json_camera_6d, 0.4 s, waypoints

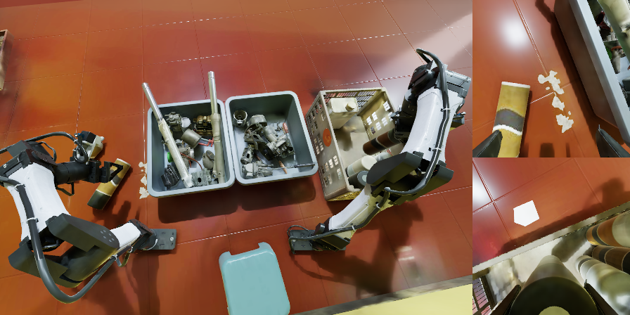R 565 -84 680, 46 42 78, -30 90 -31, 56. L -430 28 682, 28 -11 95, 95 16 -26, 87. Camera 818, 2 -37 -93
{"right": {"position": [0.565, -0.084, 0.680], "rotation": [0.833, 0.095, -0.546, -0.304, 0.903, -0.305], "gripper": 0.056}, "left": {"position": [-0.430, 0.028, 0.682], "rotation": [0.120, -0.981, -0.150, 0.952, 0.157, -0.264], "gripper": 0.087}}

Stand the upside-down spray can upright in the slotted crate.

{"right": {"position": [0.578, -0.063, 0.679], "rotation": [0.783, 0.062, -0.619, -0.349, 0.868, -0.354], "gripper": 0.016}, "left": {"position": [-0.468, 0.061, 0.723], "rotation": [0.265, -0.955, -0.135, 0.936, 0.288, -0.200], "gripper": 0.088}}
